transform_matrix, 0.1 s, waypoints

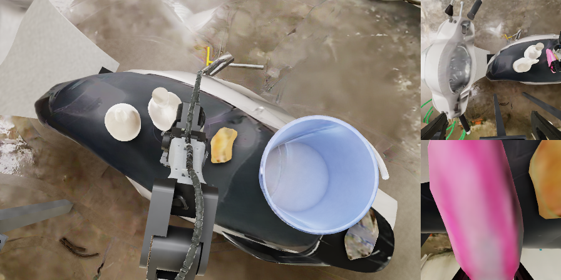R 355 -134 876, -6 -12 -99, 12 -99 11, 46. L 275 271 1321, 48 -1 -87, -3 -100 -1, 93. Camera 280 -104 1853, 16 -6 -99, 44 -89 13
right matrix: 0.991 0.116 -0.059 0.355 0.109 -0.987 -0.116 -0.134 -0.072 0.109 -0.991 0.876; gripper: 0.046
left matrix: 0.874 -0.028 0.485 0.275 -0.027 -1.000 -0.008 0.271 0.485 -0.007 -0.874 1.321; gripper: 0.093

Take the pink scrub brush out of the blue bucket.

right matrix: 0.994 0.100 -0.049 0.355 0.093 -0.986 -0.140 -0.133 -0.062 0.134 -0.989 0.878; gripper: 0.001
